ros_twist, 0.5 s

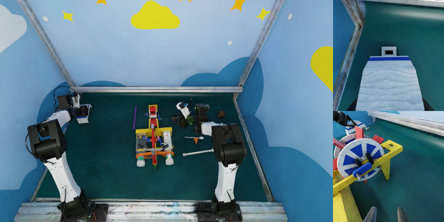R 475 -117 91, 44 82 -36, 83 -53 -19, 26. L 561 478 64, 71 9 -70, 13 -99 1, 60. Camera -99 -61 871, 63 -1 -78, -1 -100 0

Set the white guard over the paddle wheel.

right_twist: {linear: {x: -0.003, y: -0.002, z: 0.007}, angular: {x: -0.16, y: -0.40, z: 0.05}}
right_gripper: {position: 0.026}
left_twist: {linear: {x: 0.026, y: -0.085, z: 0.076}, angular: {x: 0.02, y: 0.02, z: 0.02}}
left_gripper: {position: 0.049}
